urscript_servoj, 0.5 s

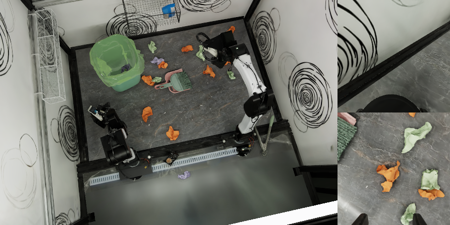R joints 7 104 101 -66 -5 -35, 413 -238 207, 35 13 -93, 65 -74 14, 43. L joints 11 87 12 49 -35 -15, 295 460 74, 61 70 -37, 75 -66 0, 51. Camera -103 135 1350, 24 -6 -97, -21 -98 1
servoj([0.1201, 1.8141, 1.7606, -1.1447, -0.0826, -0.6023]) # right
rq_move(136) # right
servoj([0.1863, 1.5263, 0.2153, 0.8602, -0.6129, -0.2623]) # left
rq_move(114) # left

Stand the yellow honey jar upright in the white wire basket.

rq_move(133) # right
servoj([0.1780, 1.1600, 0.3578, 0.3213, -0.6257, -0.2785]) # left
rq_move(229) # left
